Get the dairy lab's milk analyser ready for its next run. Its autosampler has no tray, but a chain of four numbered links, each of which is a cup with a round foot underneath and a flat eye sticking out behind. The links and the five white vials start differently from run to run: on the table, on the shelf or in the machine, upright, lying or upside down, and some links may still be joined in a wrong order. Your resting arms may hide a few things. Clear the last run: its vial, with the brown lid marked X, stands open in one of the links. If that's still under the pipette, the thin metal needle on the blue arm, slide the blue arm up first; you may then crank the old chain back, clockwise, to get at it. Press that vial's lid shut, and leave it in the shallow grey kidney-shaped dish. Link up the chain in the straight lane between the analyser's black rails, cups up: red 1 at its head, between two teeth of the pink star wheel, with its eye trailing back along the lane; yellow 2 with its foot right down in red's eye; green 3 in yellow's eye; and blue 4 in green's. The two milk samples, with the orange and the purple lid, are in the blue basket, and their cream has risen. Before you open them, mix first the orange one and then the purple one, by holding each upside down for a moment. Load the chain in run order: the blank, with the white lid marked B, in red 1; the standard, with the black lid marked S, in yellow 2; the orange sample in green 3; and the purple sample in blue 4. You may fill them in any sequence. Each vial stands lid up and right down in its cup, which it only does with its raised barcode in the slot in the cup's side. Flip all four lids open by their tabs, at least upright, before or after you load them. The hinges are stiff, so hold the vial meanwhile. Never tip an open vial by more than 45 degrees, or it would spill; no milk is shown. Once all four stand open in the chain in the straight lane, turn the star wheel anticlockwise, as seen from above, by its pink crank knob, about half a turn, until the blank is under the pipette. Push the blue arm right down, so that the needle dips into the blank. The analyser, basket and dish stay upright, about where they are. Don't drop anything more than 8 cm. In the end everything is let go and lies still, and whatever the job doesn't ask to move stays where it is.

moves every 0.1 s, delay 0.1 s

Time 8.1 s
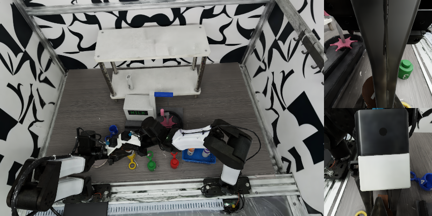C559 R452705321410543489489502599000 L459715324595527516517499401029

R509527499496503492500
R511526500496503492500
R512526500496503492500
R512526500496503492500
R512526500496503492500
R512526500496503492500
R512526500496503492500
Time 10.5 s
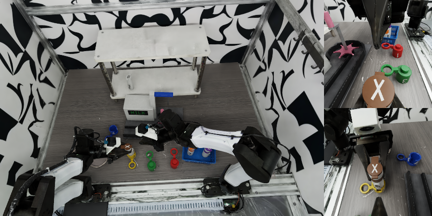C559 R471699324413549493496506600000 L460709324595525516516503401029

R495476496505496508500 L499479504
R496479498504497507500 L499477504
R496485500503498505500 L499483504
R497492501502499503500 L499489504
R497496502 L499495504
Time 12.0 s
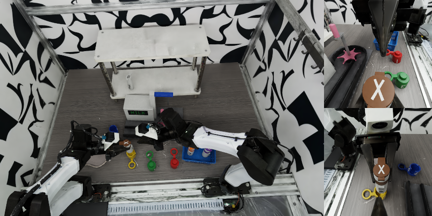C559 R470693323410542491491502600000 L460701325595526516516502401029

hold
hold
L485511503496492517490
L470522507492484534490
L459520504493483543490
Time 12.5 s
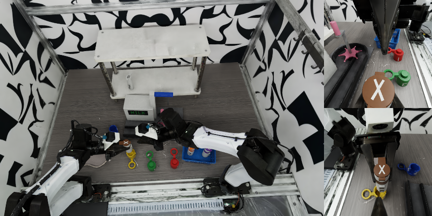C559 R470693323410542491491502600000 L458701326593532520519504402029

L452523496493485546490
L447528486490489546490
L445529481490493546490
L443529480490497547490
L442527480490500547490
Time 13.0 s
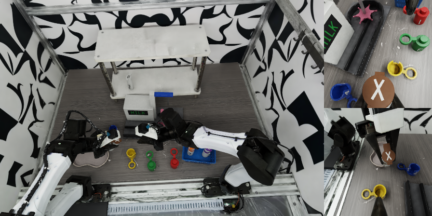C559 R470693323410543491491502600000 L443703328560573532530516406029

L442525483490503546490
L442524486489506546490
L443524491489508546490
L444521496490510546490
L452521502492511542490
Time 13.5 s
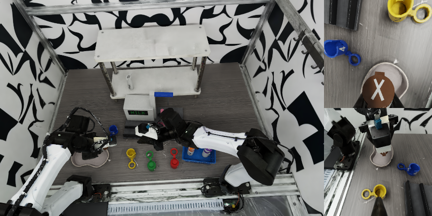C559 R470693323410543491491502600000 L425711325515597521515518403029

L459521507493512538490
L470525509496509528490
L479530509498507520490
L485536500497504513490
L488541492495502509490
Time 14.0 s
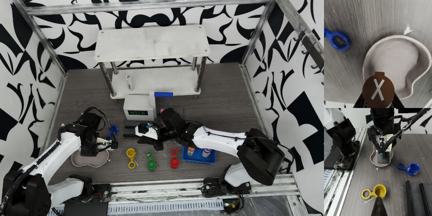C559 R470693323410543491491502600000 L415721328482598513497512401029

L491534488495501506490
L493527488495500504490
L494516491497500503490
L495511492497500503490
L495508490497500503490
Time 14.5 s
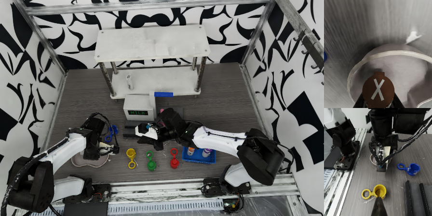C559 R470693323410543491491502600000 L413730327478597510495509401029

L494507489496500503490
L494507488496500504490
L494507487496500504490
L495505489496499503490
L496503493497499502490
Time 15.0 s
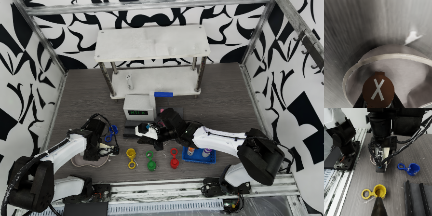C559 R470693323410543491491502600000 L413731326477597509495508400029

L498501496
L499501496
L499501496
L499501496
L499500496
L499500496
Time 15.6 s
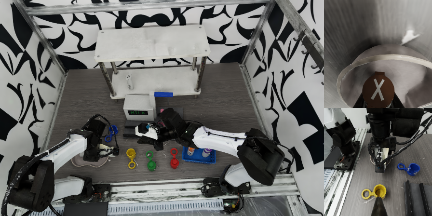C559 R470693323410543491491502600000 L412732325476597508495507400029

L499501497
L499501497
L499501497
R517518498506500481540 L500498502499500500519
R534535495512499463540 L501496506499500500519
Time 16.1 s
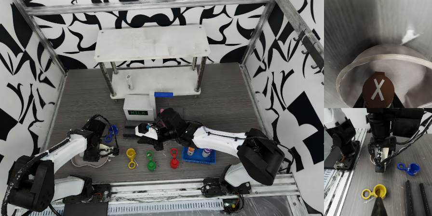C559 R470694323411544491491502600007 L412732325475597508496507400031

R543537491517496456540 L501495505499500500514
R550534486518492455527 L503493509502500499500
R554532483518488456520 L503489507502499499500
R555529482518486456507 L503487504
R555526482518483457500 L505479504502496499500
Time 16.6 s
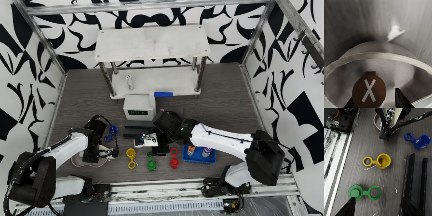C559 R481702319439579498481488597066 L411732322473596501496500400047

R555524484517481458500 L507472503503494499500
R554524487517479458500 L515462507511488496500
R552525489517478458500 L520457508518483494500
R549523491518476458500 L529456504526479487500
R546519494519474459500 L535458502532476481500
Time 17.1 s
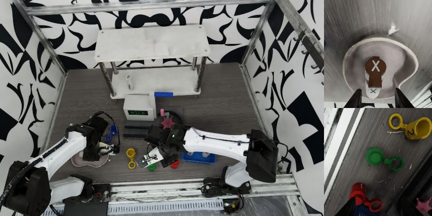C559 R495709312479597508449482584066 L415721322474596506505508400047

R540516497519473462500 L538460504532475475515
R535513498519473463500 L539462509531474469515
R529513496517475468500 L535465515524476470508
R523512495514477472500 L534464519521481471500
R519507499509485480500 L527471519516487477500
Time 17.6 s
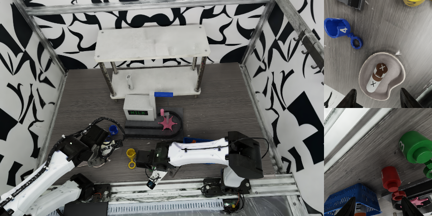C559 R502716307511595528419492558066 L426709321493593535533535412061

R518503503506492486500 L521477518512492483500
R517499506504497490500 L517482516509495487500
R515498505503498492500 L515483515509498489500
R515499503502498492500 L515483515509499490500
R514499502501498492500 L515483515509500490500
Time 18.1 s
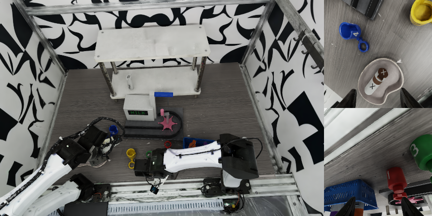C559 R504718307516592535414496551066 L429706322497592540544537418061

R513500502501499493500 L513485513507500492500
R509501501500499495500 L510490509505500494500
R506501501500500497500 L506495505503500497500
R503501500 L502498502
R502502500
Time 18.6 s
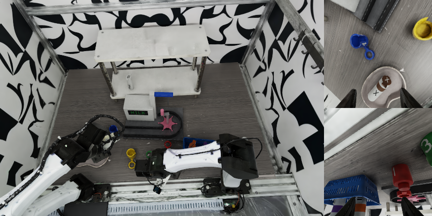C559 R507717308520591536413500549066 L432703325503589546547539421061

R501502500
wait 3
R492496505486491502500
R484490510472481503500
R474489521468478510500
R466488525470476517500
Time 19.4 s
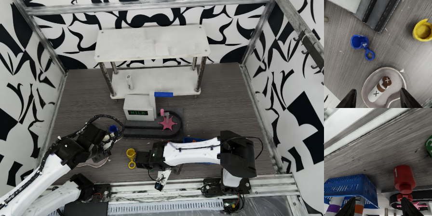C559 R507716311520595525411508544066 L432702326503589546547539421061

R475500523476480517500
R483508522481485515500
R486507513487489512500
R486503504492491510500
R485499498496493508500
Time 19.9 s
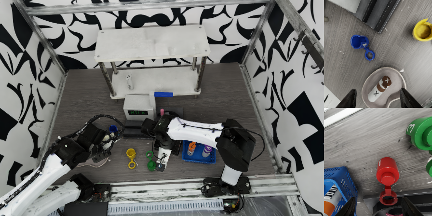C559 R504717323507600502405506531066 L432702326503589546547539421061

R487498496498496506500
R489498498498498505500
R490498498499498505500
R491498498499499504500
R493498499500499503500
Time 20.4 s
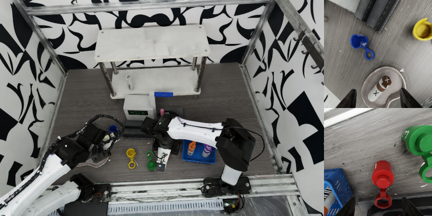C559 R501717322503600499404503527066 L432702325503589546547539421061

R496498500
R498498500
R499498501
R499498501
R499498501
R499498501
R500498501
hold
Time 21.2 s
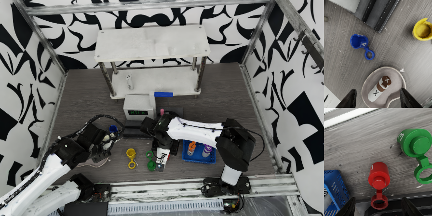C559 R500717322501600499403501526066 L432702325503589546547539421061

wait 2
R496511502501500501500
R491524503502499503500
R495533501
R502541497499499498500
R505534497499500497500
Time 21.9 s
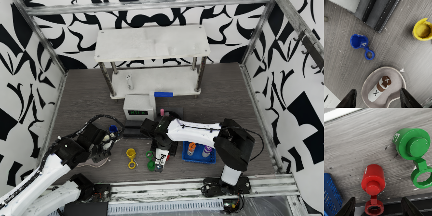C559 R498722322498600500403498525066 L432702325503589546547539421061

R504526498499500497500
R504517498
R504512499
R505511498
R506510498499500497500
